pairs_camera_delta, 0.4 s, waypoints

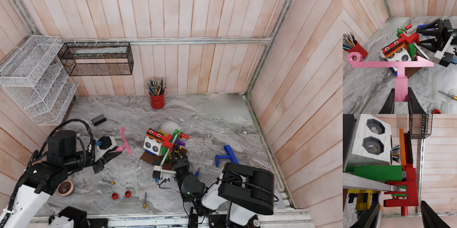R 16 160 773, -28 -76 59, 1 -62 -79, 57. L -201 137 676, 74 -8 67, 44 81 -38, 17. Camera 858, -1 -63 -77

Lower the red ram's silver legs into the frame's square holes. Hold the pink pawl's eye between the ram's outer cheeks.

R: position x=+23 y=+40 z=-30 rotation rx=-4.4 ry=+0.2 rz=-5.5 grip=-1 | L: position x=+0 y=+0 z=+0 grip=-15
